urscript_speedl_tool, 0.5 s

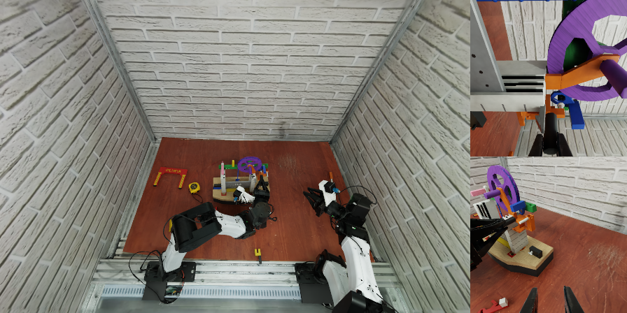R 316 705 370, -62 22 75, 77 0 63, 24. L 128 729 428, 14 1 99, 1 -100 1, 13. Camera 915, 1 79 62, 100 -2 0

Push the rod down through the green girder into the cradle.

speedl(in_tool([0.000, 0.000, 0.000, 0.00, 0.00, 0.00]), a=5) # right
rq_move(190) # right
speedl(in_tool([0.005, -0.003, 0.013, 0.00, 0.04, -0.03]), a=5) # left
rq_move(255) # left
